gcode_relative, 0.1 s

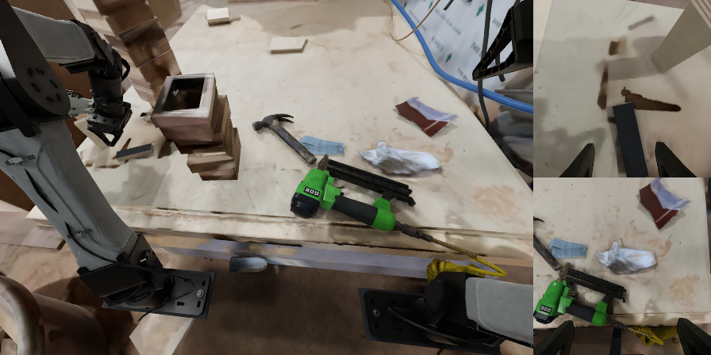R 280 -297 304, 45 0 -89, -2 -100 -1, 92. L 351 496 84, -13 46 -88, 98 21 -3, 56. Camera -21 11 460, 56 9 -82, 10 -99 -5

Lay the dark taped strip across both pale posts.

T2 G91 G1 X1.5 Y-2.5 Z-0.8 A-1.0 B-0.5 C1.6 S55.9
